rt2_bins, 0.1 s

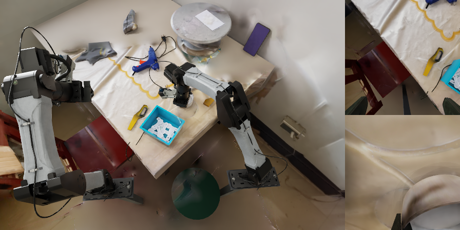R 368 -34 38, -3 2 -100, 94 -33 -4, 4. L 282 344 314, 50 -3 -87, -3 -100 2, 92. Camera -121 28 870, 47 -1 -88, -7 -100 -2

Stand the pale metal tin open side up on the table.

0 127 128 127 127 129 128 255 127 130 129 130 127 128 0
